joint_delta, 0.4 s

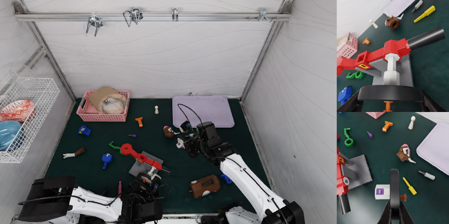R joints 27 66 50 -30 -10 -15, 291 -147 188, 55 44 -71, 64 -77 2, 12. L joints -85 93 36 -7 -63 -24, 165 34 85, 90 -14 -41, -36 -76 -53, 76. Camera -125 -61 900, 65 -1 -76, -1 -100 0

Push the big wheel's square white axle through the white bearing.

R500500500500500500488 L517521522519505529459
